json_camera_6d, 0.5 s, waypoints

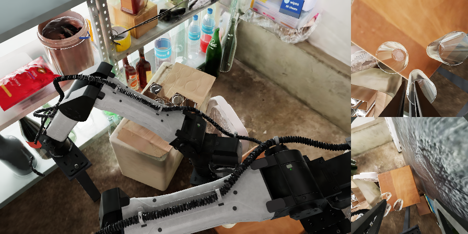R 272 163 555, 51 31 80, 33 79 -52, 94. L 105 185 809, 29 61 74, -31 79 -53, 17. Camera 960, 0 -56 -83
{"right": {"position": [0.272, 0.163, 0.555], "rotation": [0.793, -0.528, -0.305, 0.327, 0.790, -0.518], "gripper": 0.094}, "left": {"position": [0.105, 0.185, 0.809], "rotation": [0.908, 0.073, -0.413, -0.306, 0.788, -0.534], "gripper": 0.017}}

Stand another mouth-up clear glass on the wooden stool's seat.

{"right": {"position": [0.272, 0.163, 0.555], "rotation": [0.792, -0.529, -0.305, 0.329, 0.790, -0.517], "gripper": 0.094}, "left": {"position": [0.108, 0.173, 0.787], "rotation": [0.903, 0.073, -0.423, -0.313, 0.788, -0.530], "gripper": 0.018}}
